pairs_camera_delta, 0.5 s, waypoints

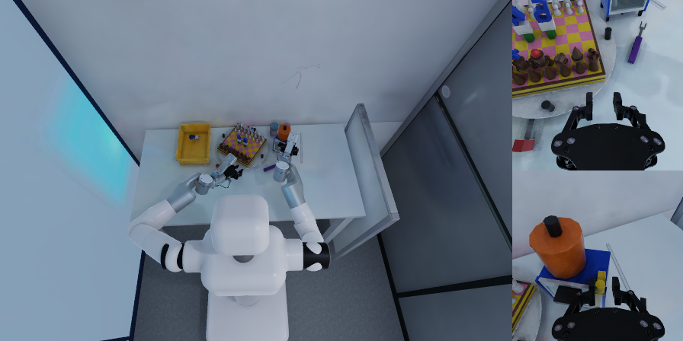R 185 -131 1422, 30 -55 78, 94 30 -15, 22. L -91 -8 1416, 57 -29 77, 73 60 -32, 27. Camera 1339, 1 -47 -88

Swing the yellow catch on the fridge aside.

R: position x=+14 y=-1 z=+0 rotation rx=+0.6 ry=-4.9 rz=-9.2 grip=-1 | L: position x=+58 y=-7 z=+9 rotation rx=-0.2 ry=+0.6 rz=+1.6 grip=+1
